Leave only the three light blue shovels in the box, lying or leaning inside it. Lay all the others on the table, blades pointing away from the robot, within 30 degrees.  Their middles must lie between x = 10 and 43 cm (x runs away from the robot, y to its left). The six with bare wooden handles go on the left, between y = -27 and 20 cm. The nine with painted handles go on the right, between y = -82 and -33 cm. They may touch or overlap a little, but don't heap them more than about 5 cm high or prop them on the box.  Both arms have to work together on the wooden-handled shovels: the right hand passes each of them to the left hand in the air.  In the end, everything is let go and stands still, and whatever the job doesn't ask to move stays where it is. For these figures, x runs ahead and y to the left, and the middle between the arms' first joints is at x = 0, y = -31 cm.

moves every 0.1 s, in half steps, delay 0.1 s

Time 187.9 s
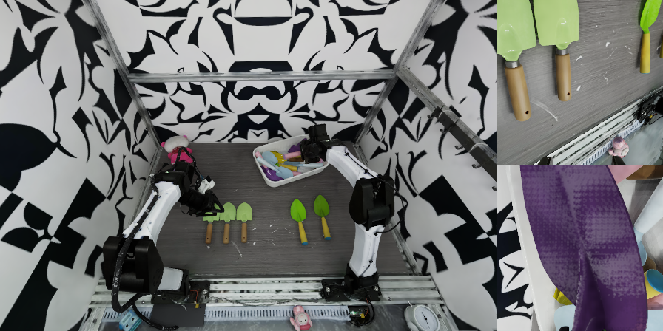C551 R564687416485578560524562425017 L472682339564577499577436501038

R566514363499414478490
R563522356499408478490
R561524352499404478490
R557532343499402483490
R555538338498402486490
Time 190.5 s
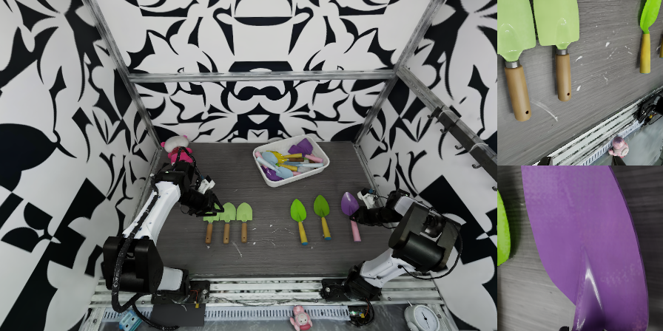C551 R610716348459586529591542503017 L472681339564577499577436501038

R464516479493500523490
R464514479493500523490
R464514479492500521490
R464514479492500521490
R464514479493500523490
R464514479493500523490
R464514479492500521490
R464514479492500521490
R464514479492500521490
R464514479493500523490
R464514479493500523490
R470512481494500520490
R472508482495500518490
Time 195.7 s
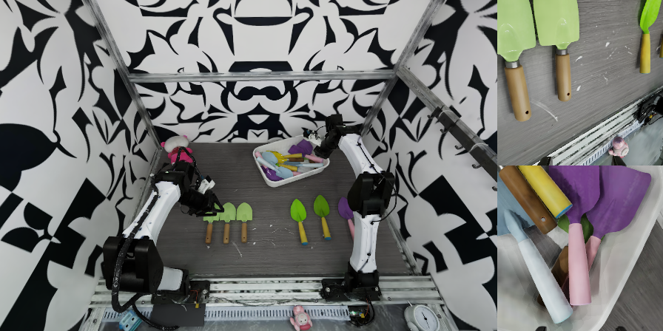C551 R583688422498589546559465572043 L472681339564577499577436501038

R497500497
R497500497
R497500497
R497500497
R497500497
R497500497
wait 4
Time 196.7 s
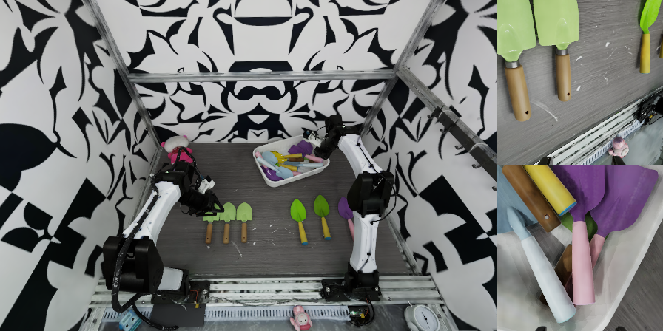C551 R583689421498590544559465573043 L472681339564577499577436501038

hold
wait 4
R508518508498500496494
R513538514493500494494
R518566525489498490500
R522584530485498487500
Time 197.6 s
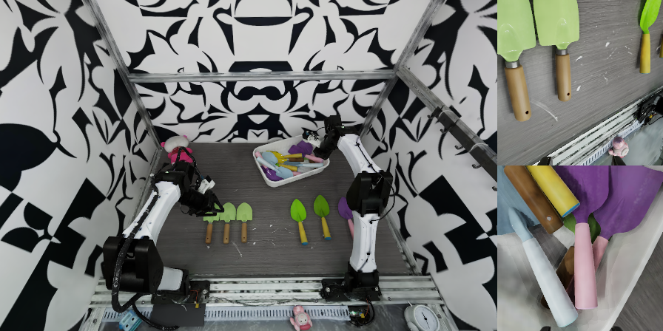C551 R583693423497590543558467574038 L472681339564577499577436501038

R526584524485500487500
R524558514488500488500
R522540510494502492500
R519528513499502494500
R518528516
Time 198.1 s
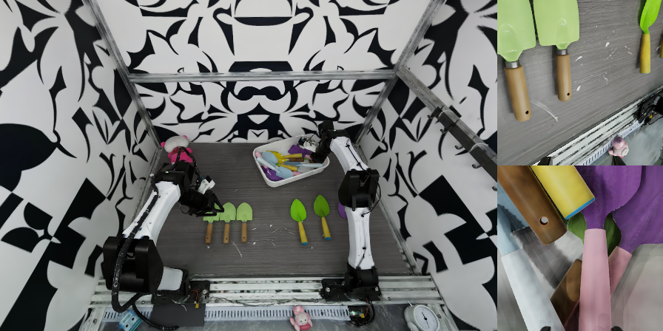C551 R584706426500594535555470578038 L472681339564577499577436501038

R516534517
R517534519
R517526519505504496500
R517528514
R518532512
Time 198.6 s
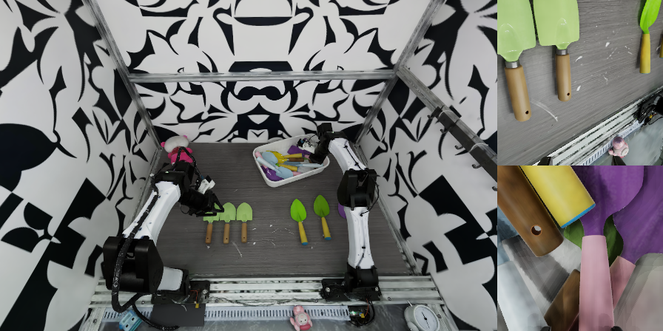C551 R584710428501593536555469578038 L472681339564577499577436501038

R519534509
R518534507
R518530505
R518528501497504497500
R519524498497504497500
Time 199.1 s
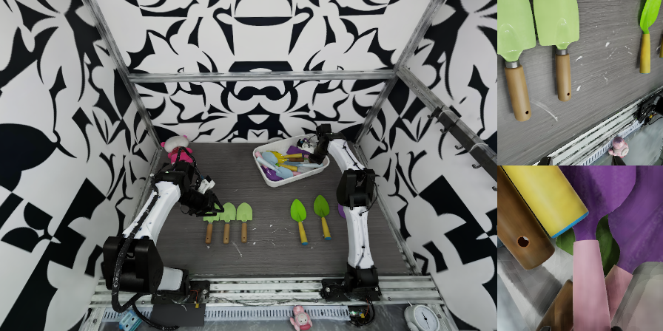C551 R584712430501592538555468577038 L472681339564577499577436501038

R519522498497502497500
R519522498497502497500
R518520496497504497500
R516520497497504497500
R518522496497504497500
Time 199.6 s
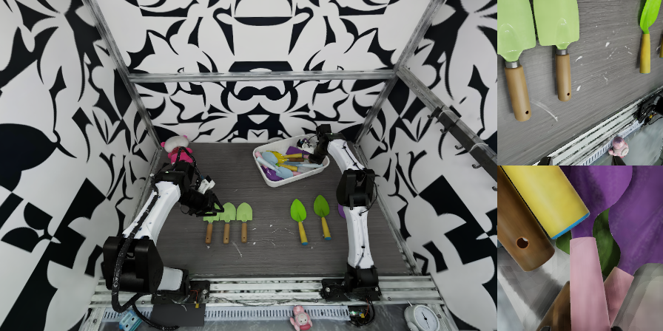C551 R584712430501592538554468578038 L472681339564577499577436501038

R519520498497504497500
R518520496497504497500
R518520496497504497500
R519520498497504497500
R518522496497504497500
R518522496497504497500
R518520496497504497500
R518520496497504497500
R518520496495504498500
R518520496497504497500
R518520496497504497500
R518520496495504498500
R518520496497504497500
R518520496497504497500
R518520496495504498500
R518520496495504498500
R518520496497504497500
R519524498495504498500
R518528501495504498500
R518530501495504498500
R518526496495504498500
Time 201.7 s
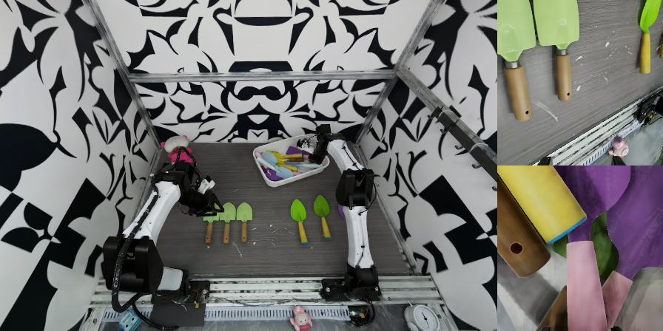C551 R584713431501592538554467577038 L472681339564577499577436501038

R519522494494504496500
R518522492494504496500
R518522492494504496500
R518522492494504496500
R518522492494504496500
R519522494494504496500
R516522493495504498500
R516522493495502498500
R514520492495502498500
R512522492495502498500
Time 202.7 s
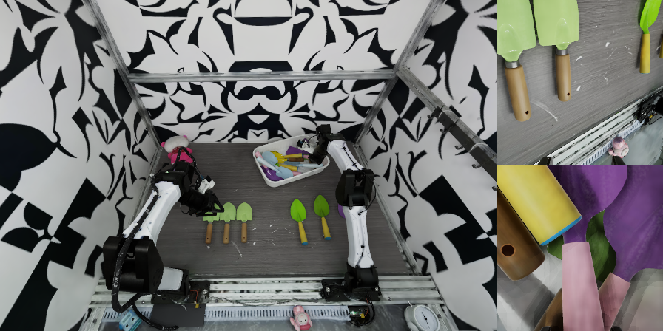C551 R585713432501592539555467577038 L472681339564577499577436501038

R511520491495502498500
R511520491495502498500
R511520491493502499500
R510520489492502497500
R510520489492502497500
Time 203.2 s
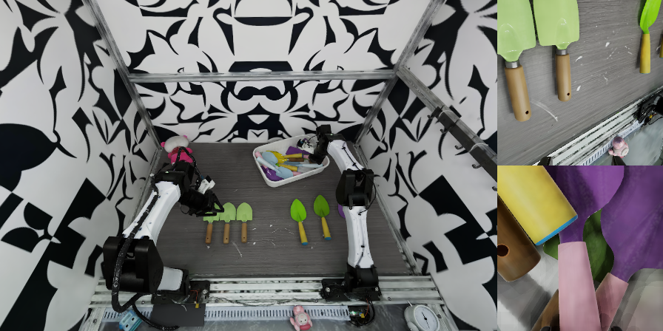C551 R585714432501592539555466577038 L472681339564577499577436501038

R510518489493502499500
R509518490493502499500
R509518490493502499500
R510518489493502499500
R511518491495502498500
R511518491495502498500
R510518489492502497500
R510518487492502497500
R510518487492502497500
R510518489493502499462
R509518490493502499462
R508516492496502500477
R508514492496502500477
R508514492496502500477
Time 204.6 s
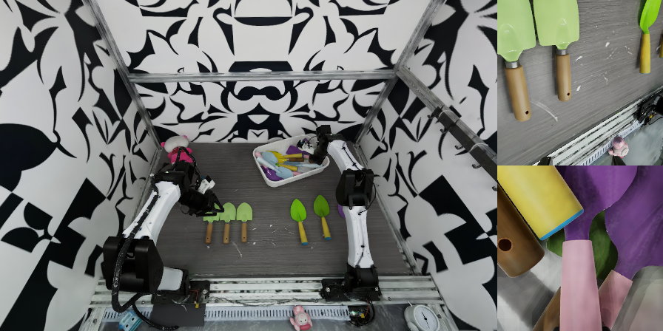C551 R585714431502592538554467577024 L472681339564577499577436501038

R508514492
R508516492
R508514492
R508514492
R508514492
R508514492
R508514492
R508514492
R508514494
R508514492
R508514492
R508514492
R507494497
R507476501499502498490
R505434506508504488490
R503396507516504477490
R530372508522502466490
R556352508526500460490
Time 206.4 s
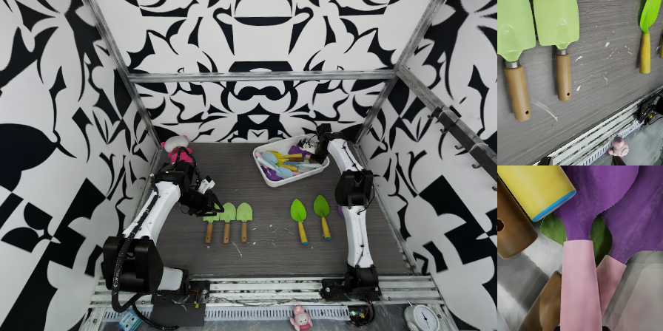C551 R588712431508593536553465577024 L472681339564577499577436501038

R545362508526500469490
R561344504528500479490
R551364506525502487490
R569358498525500491490
R559346480522500495490
